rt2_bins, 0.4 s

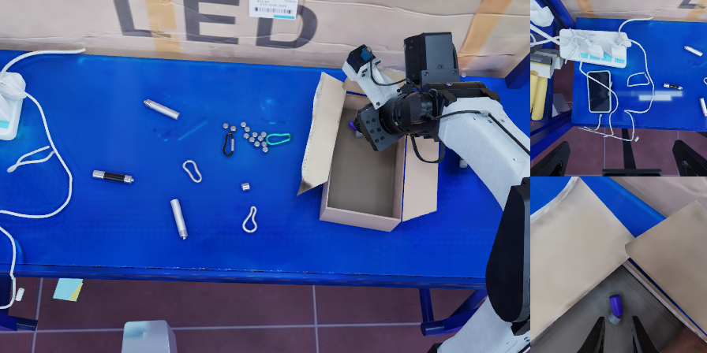R 418 -243 63, 37 25 -89, 56 -83 0, 26. L 274 353 296, 44 0 -90, 0 -100 0, 95. Camera 0 -1 853, 37 -9 -92, -3 -100 8

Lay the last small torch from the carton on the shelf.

0 127 129 121 128 128 128 186 128 128 128 128 128 128 0
